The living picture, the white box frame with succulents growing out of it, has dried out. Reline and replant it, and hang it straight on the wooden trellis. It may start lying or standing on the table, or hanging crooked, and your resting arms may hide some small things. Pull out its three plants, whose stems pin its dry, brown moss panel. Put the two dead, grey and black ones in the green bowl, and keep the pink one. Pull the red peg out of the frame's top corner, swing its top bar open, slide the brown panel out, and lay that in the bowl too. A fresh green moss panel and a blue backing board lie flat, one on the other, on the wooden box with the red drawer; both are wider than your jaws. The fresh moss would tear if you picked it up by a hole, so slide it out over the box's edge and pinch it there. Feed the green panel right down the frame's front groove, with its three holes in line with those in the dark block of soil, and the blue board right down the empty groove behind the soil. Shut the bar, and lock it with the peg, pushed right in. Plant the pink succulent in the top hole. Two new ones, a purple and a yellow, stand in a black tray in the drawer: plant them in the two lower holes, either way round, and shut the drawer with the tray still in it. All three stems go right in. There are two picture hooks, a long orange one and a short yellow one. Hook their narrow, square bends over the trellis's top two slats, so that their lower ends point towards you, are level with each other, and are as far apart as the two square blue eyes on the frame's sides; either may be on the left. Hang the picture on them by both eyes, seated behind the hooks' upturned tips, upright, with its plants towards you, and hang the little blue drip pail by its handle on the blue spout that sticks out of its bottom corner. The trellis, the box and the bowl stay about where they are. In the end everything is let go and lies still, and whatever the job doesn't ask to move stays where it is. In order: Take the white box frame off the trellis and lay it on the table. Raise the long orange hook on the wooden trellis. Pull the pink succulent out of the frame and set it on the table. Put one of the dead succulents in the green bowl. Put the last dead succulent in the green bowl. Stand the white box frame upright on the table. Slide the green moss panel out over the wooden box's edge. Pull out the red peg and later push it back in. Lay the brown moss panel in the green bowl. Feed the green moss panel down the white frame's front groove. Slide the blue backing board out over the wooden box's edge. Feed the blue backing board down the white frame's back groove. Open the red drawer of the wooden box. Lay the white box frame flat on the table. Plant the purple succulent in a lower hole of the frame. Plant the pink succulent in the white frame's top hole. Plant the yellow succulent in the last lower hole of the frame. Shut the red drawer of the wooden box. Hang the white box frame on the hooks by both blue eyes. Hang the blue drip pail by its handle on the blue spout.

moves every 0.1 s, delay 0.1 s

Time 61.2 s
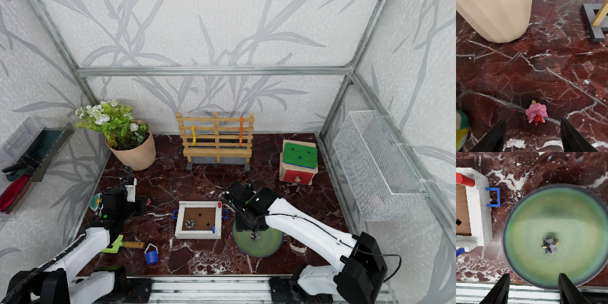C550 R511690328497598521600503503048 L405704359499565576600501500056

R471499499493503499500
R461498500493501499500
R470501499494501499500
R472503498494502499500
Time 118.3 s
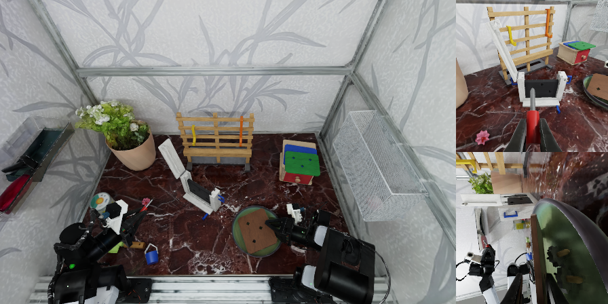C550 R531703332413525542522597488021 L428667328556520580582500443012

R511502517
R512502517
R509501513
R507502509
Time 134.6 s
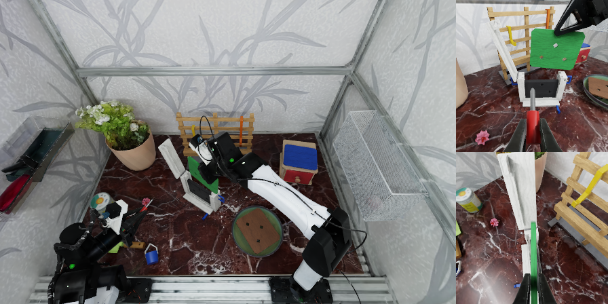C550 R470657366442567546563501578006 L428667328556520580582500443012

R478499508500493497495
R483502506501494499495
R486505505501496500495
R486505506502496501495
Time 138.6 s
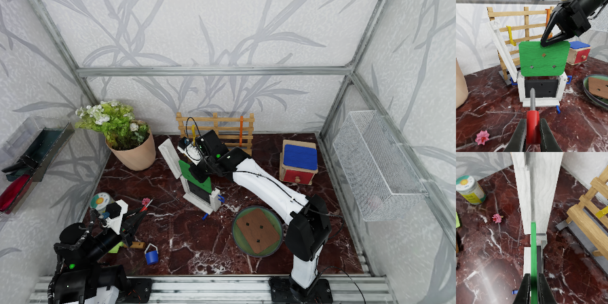C550 R463663368441570540556500583006 L428667328556520580582500443012

R502504499
R502502499
R501497500
R500494500
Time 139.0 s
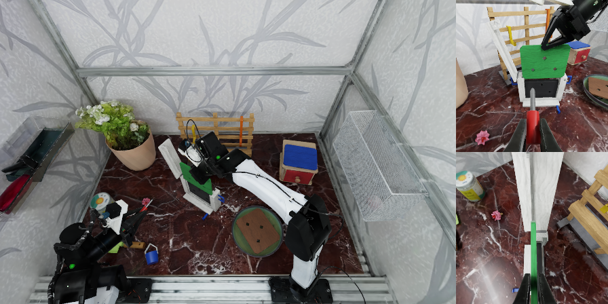C550 R464665368442571539556500583006 L428667328556520580582500443012

R501494500
R501495499
R501496499
hold
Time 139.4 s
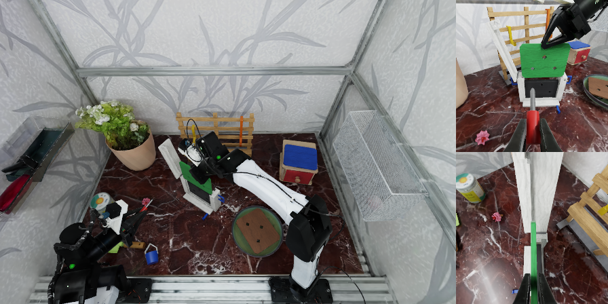C550 R464663368441570540556500583006 L428667328556520580582500443012

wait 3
R500504500
R500506500
R500508501
R500508501
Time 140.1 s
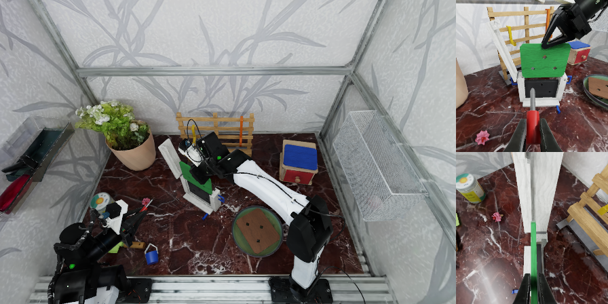C550 R464665367441570540556500583006 L428667328556520580582500443012

R499507501
R500508501
R500508500
R500509500
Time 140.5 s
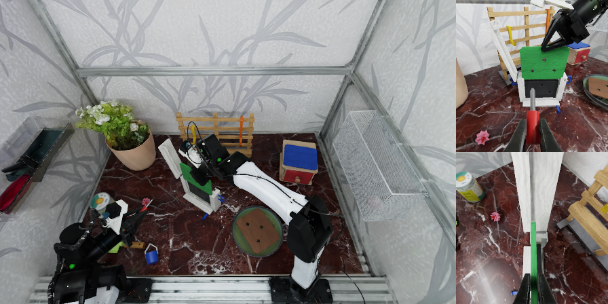C550 R464667368440569541556499583006 L428667328556520580582500443012

R500509500
R500506499
R500505499
R500504499
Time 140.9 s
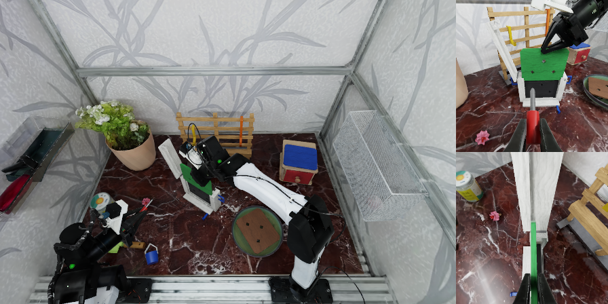C550 R464668368440569541556499583006 L428667328556520580582500443012

R500504499
R500503499
R500503499
R500503499
R500503499
R500503499
R500503499
R500503499
R500503499
R501503499
R500502499
R500507500499501499495
R499511500
R498517500
R498521500
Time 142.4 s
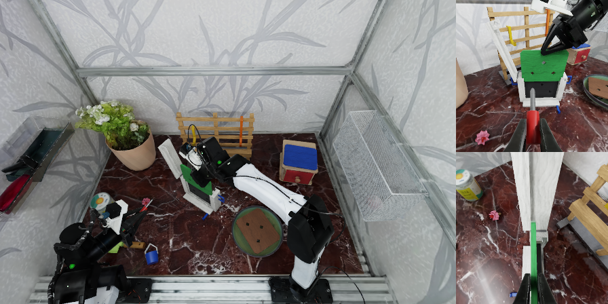C550 R464671368441570540556499583006 L428667328556520580582500443012

R498527501
R498531502
R498533502
R498533503
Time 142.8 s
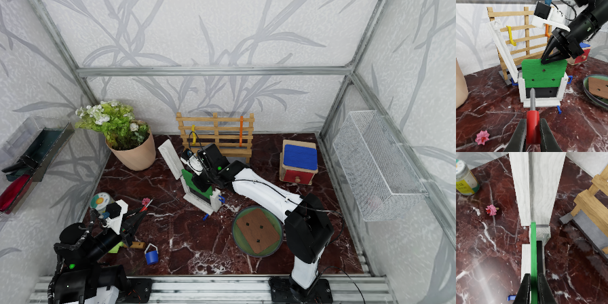C550 R464680367441570540555499583006 L428667328556520580582500443012

R497524503
R496523504
R496522505
R496524505
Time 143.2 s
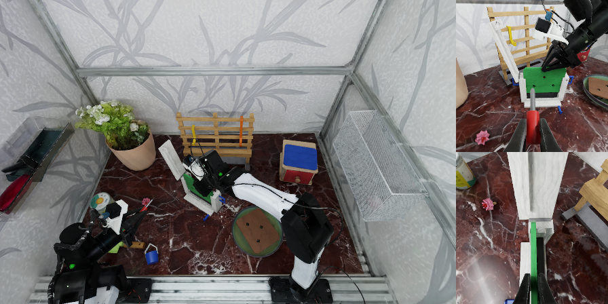C550 R464685367441570540556499583006 L428667328556520580582500443012

R496520505
R496516505
R496514505
R496514505
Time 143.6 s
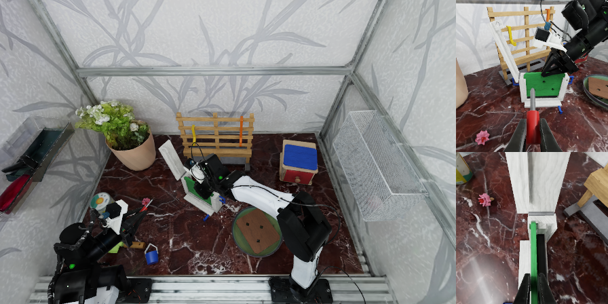C550 R464689367441570540556499583006 L428667328556520580582500443012

R496514505
R496514505
R496514505
R496512504
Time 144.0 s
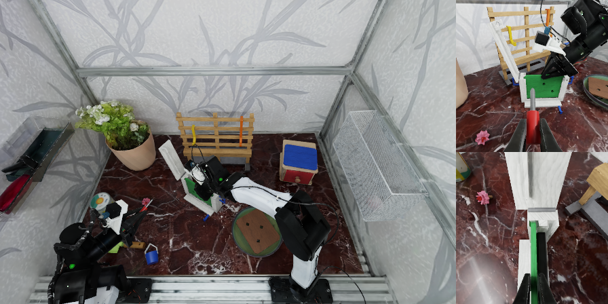C550 R464691367441570540556499583006 L428667328556520580582500443012

R496510504
R497508504
R497506505
R497506505
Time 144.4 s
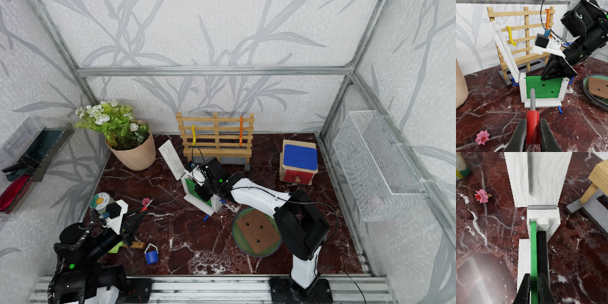C550 R464692367441570540556499583006 L428667328556520580582500443012

R496506504
R496506504
R497505504
R498502503
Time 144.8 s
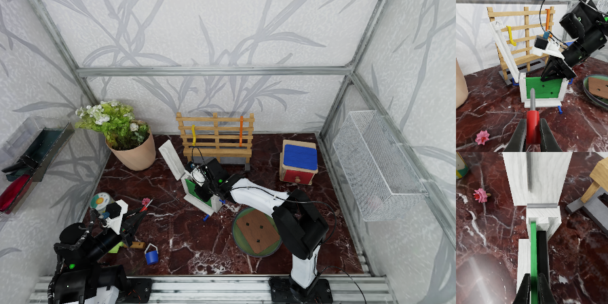C550 R464694367442571540556499583006 L428667328556520580582500443012

R498500503
R499500502
R499500502
R499500502
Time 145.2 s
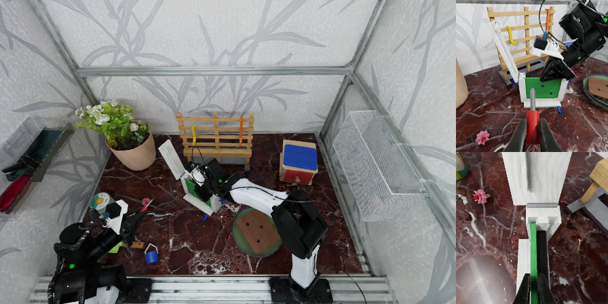C550 R464694367441570540556500583006 L428667328556520580582500443012

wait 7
R500500501501501499514
R500500501501501499512
R500500500500500500509
R501496498
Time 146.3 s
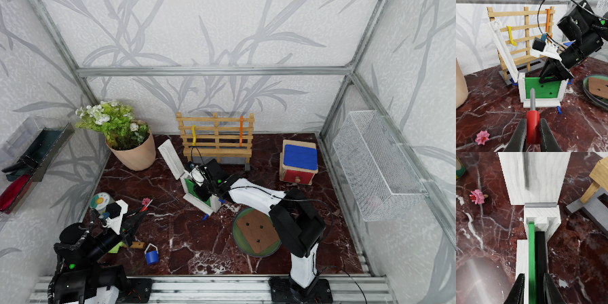C550 R463696368442571541557499582017 L428667328556520580582500443012

R502494498
R502494498
R506489496
R510484495500501500500
R515476492
R518469489
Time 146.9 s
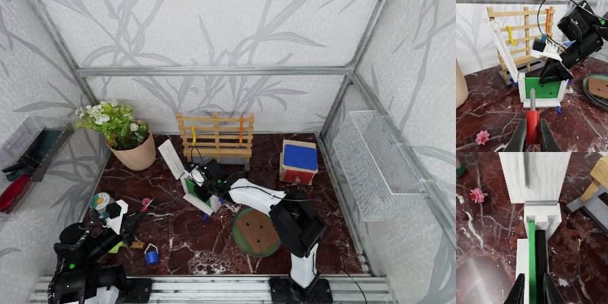C550 R464692367442570541557499582017 L428667328556520580582500443012

R518472490
R516480490
R522489494498502498505
R530492498497504498505
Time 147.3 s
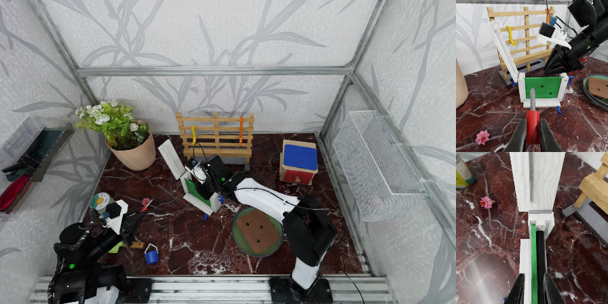C550 R467685365441569542557499582020 L428667328556520580582500443012

R541489502497507498500
R549488503497509498500
R551489501496510498500
R551493501495510497500
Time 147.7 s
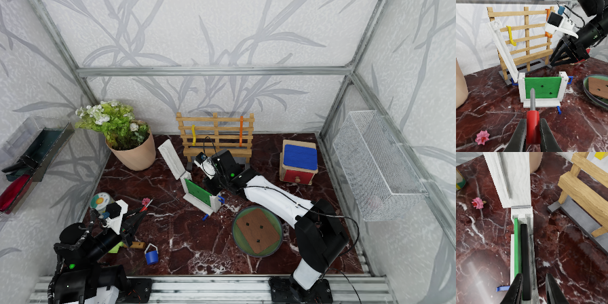C550 R480678369445568548565499576021 L428667328556520580582500443012

R551497502494511497500
R551499502494511497500
R538504498494508497500
R537505500494508497500
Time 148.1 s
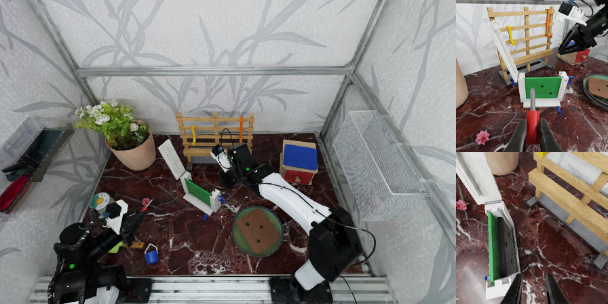C550 R493675372451570553573499568021 L428667328556520580582500443012

R539505503494509497500
R546503507494511498500
R537501505496509499500
R534498506497509499500
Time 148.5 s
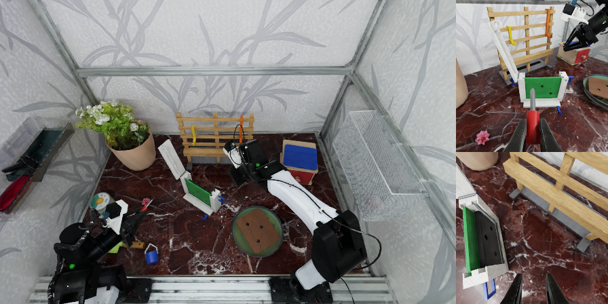C550 R504676376458573555580500560021 L428667328556520580582500443012

R534498508497509499500
R540498513496511499500
R533497511497509500500
R532498512497509500500
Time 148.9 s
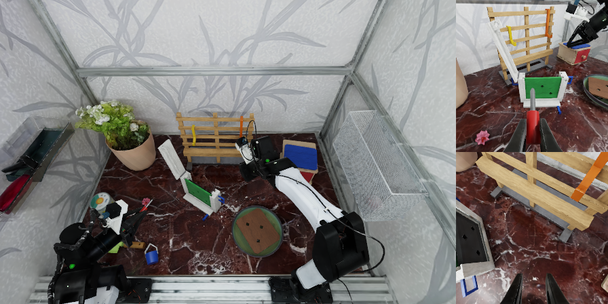C550 R514675381464573558586501552021 L428667328556520580582500443012

R532503513496510499500
R538505517495512499500
R531507514495509499500
R532509514495510499500
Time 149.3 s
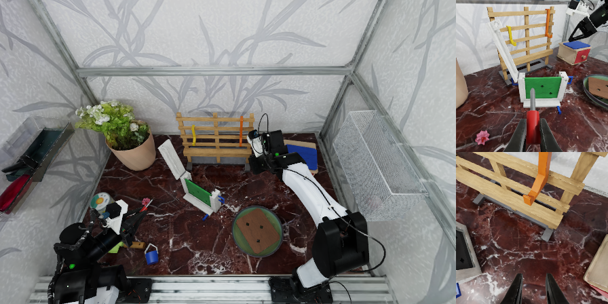C550 R524673387471574561591501542021 L428667328556520580582500443012

R533510514494510498500
R539508519494512498500
R532508514495510498500
R533509513495511499500
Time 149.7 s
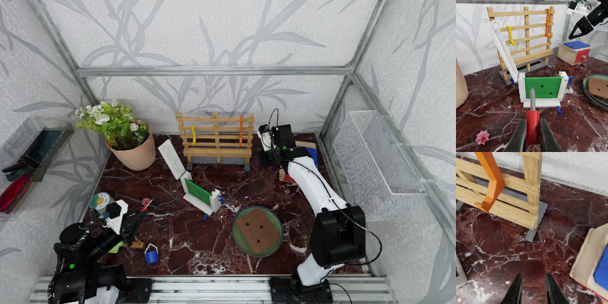C550 R533673393477575562594501533021 L428667328556520580582500443012

R534510513494511499500
R540509519494513499500
R533509514495511499500
R532511513495510499500
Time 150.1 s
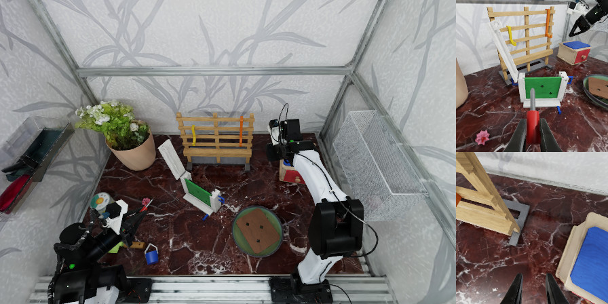C550 R543674399484576563597501523021 L428667328556520580582500443012

R533513514494510499500
R539512521494512499500
R532512514494510499500
R531515513494510499500
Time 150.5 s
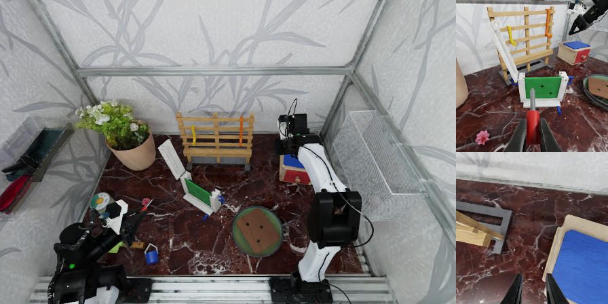C550 R554675406491577563599501512021 L428667328556520580582500443012

R531517514494510499500
R537517522494512499500
R531517515494510499500
R531519515494510499500
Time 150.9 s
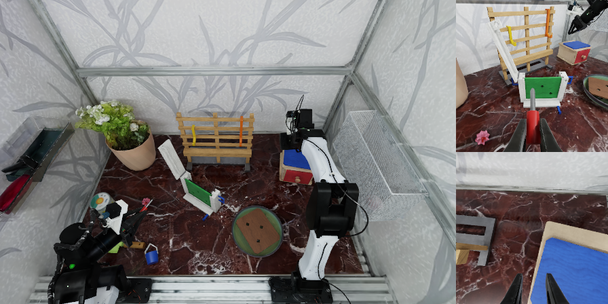C550 R562677413497578563600501504021 L428667328556520580582500443012

R530521515494509499500
R532521522495510499500
R527521514494508500500
R525521510493508500500
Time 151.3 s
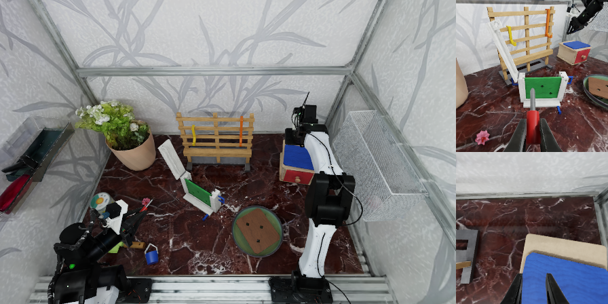C550 R568679420501578562600501497021 L428667328556520580582500443012

R522519508494507500500
R521517510495507499500
R520519506494506499500
R518520503494506500500
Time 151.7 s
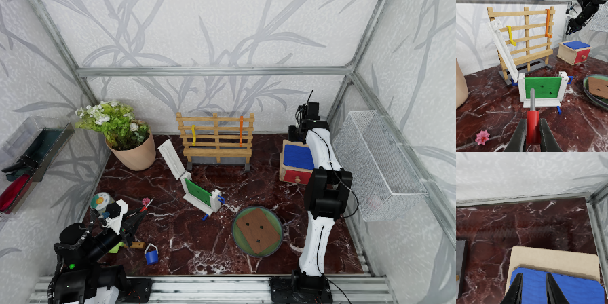C550 R573681425505579562600500492021 L428667328556520580582500443012

R517519502494505500500
R515517501494505500500
R514516501495504500500
R512516499495504500500
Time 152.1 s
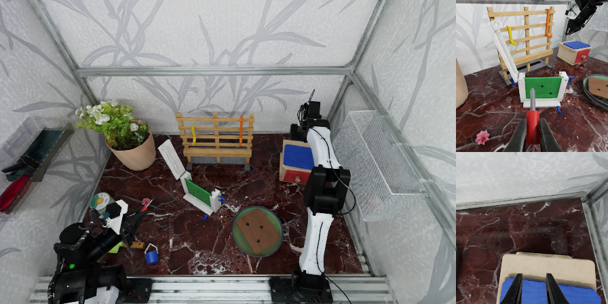C550 R576682427506579561599500489021 L428667328556520580582500443012

R512517498494504500500
R513517500494504500500
R513517500495504500500
R512517497494503500500
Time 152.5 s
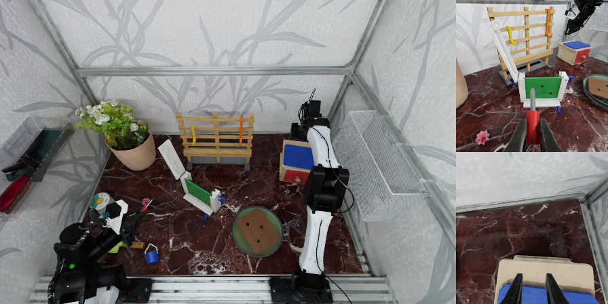C550 R577683429507579561599500488021 L428667328556520580582500443012

R510517494494503500500
R508515494495503500500
R507515494495502500500
R507515494495502500500
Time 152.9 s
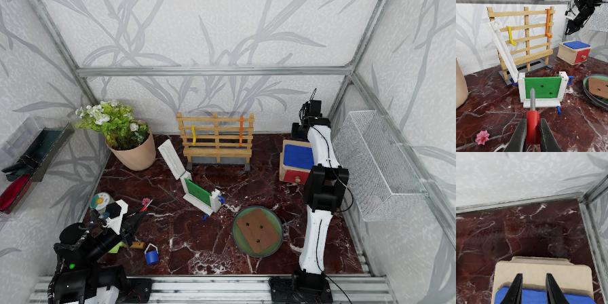C550 R578683429508580560599500487021 L428667328556520580582500443012

R507514494495502500500
R505513495496501500500
R502509497
R500505498
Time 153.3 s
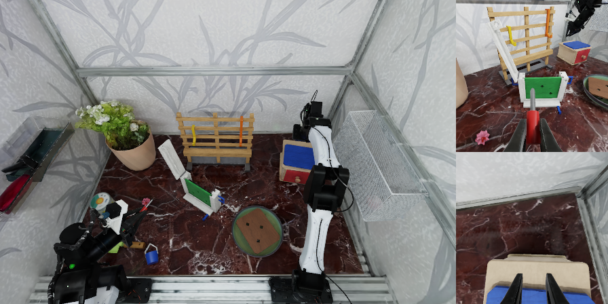C550 R580686428509581557599500485021 L428667328556520580582500443012

R499503499
R499503500
R499500500
hold
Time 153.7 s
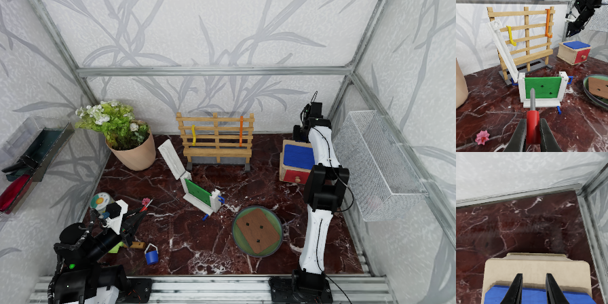C550 R580687427509582557599500485021 L428667328556520580582500443012

hold
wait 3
R502505500500501500500
R505510500500503500500
R505514498501503500500
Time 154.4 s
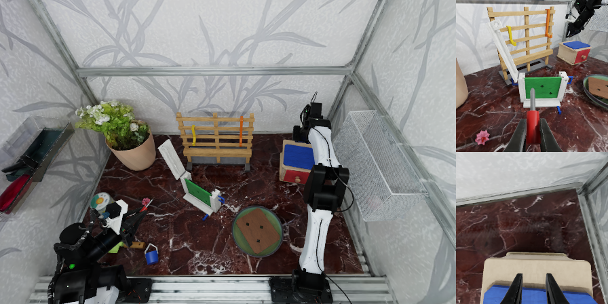C550 R580691426508583555599500485021 L428667328556520580582500443012

R504512497502503499500
R504507495503502499500
R503497495505502499500
R502497488502502499500
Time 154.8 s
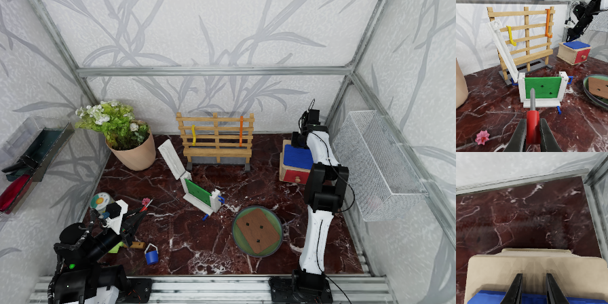C550 R580695425509582556599500485021 L428667328556520580582500443012

R500498481
R498498474496502500500
R495499469494501501500
R495499468493501501500
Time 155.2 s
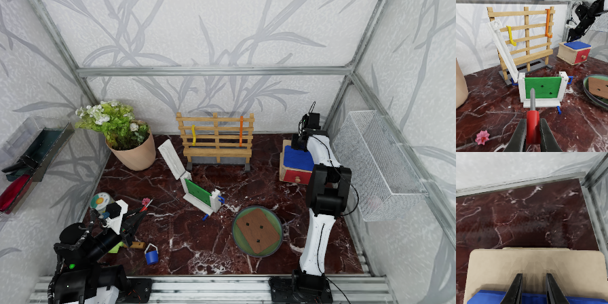C550 R579695421510582557599500484021 L428667328556520580582500443012

R494499467493501501500
R495500470493501501500
R496500473493501501500
R497494478495501500500
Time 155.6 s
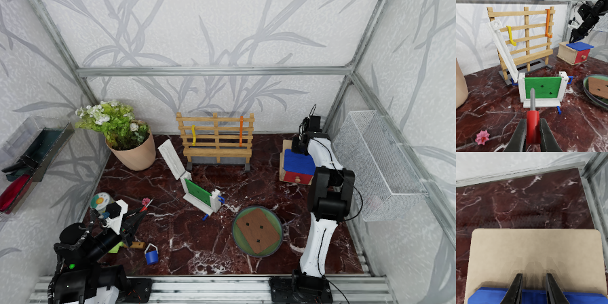C550 R578695416509583555599500484021 L428667328556520580582500443012

R497487480497501500500
R497478481499500500500
R498468482502500499500
R499464486503501499500
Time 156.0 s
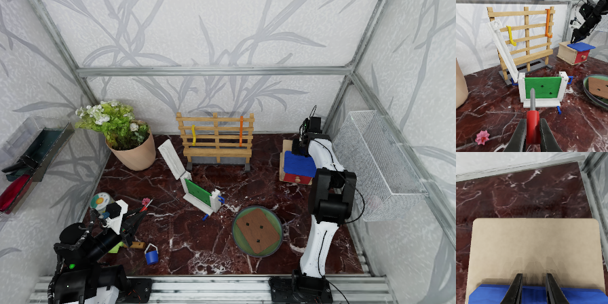C550 R578693412509584553599500484021 L428667328556520580582500443012

R499462490505500499500
R499467494506500499500
R500472496505500499500
R499476497504500499500
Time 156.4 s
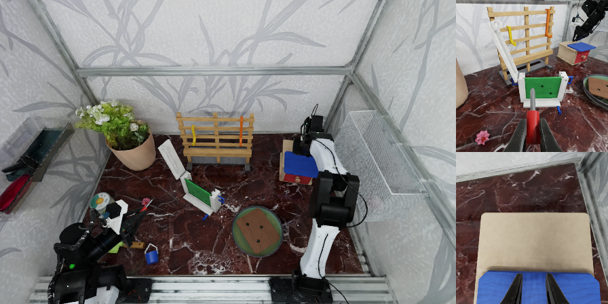C550 R578690411509583554599500483021 L428667328556520580582500443012

R499478498504500499500
R499478498504500499500
R500478499504500499500
R500479499504500499500
